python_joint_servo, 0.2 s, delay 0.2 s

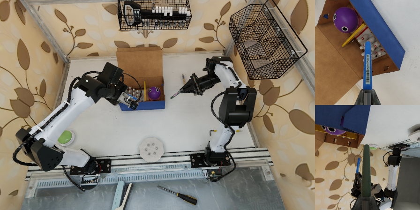R joints -4 105 87 -89 -61 60, 306 -177 201, -9 88 -46, -97 -18 -16, 10. L joints -36 81 82 -60 -4 97, 289 109 226, 44 -24 -87, -63 61 -48, 9. Camera -141 -33 889, 48 -2 -88, -6 -100 -1
right.servo_j([-0.061, 1.836, 1.527, -1.550, -1.067, 1.053])
right.gripper.move(0.010)
left.servo_j([-0.625, 1.422, 1.426, -1.046, -0.067, 1.699])
left.gripper.move(0.009)

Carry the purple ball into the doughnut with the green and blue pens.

right.servo_j([-0.090, 1.648, 1.410, -1.496, -0.806, 1.081])
right.gripper.move(0.000)
left.servo_j([-0.559, 1.291, 1.181, -0.995, 0.138, 1.568])
left.gripper.move(0.000)
